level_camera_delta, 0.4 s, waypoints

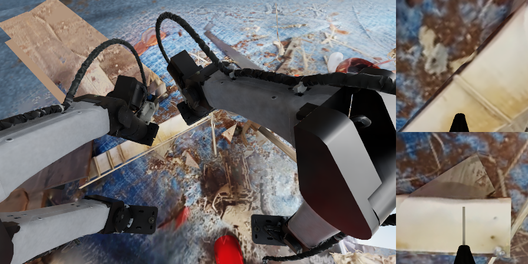R -31 509 270, -16 96 25, 86 0 51, 1. L -182 537 204, 5 99 15, 95 0 -31, 0. Camera 567, -4 93 38, 100 4 0

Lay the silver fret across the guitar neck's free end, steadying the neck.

R500515505499502498499 L497511497500500499500
